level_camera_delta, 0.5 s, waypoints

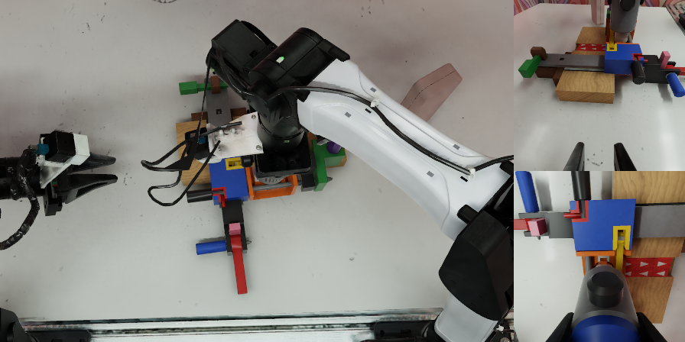R 52 722 255, -1 100 -1, -14 1 99, 50. L -186 777 248, 91 36 20, 22 0 -98, 22. Camera 854, 4 95 31, 100 -4 0

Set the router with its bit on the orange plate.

R500502500501498501457 L500500500500500500501
